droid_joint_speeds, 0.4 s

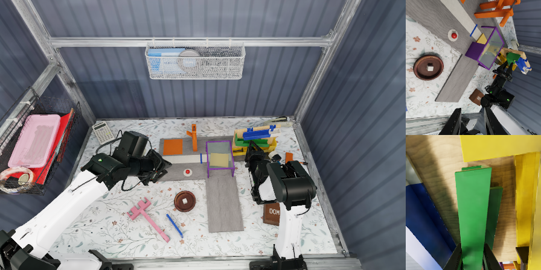R joints 6 120 36 84 2 96, 474 -265 125, 100 5 1, 0 13 -99, 19. L joints -32 79 76 -49 13 -77, 285 81 258, 40 -52 -75, 51 -55 66, 25. Camera -113 -45 925, 63 0 -78, -2 -100 -1

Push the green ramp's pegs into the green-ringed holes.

[0.00, 0.00, 0.04, -0.03, -0.01, 0.01, 0.56, 0.00, 0.00, 0.00, 0.00, 0.00, 0.00, 0.71]
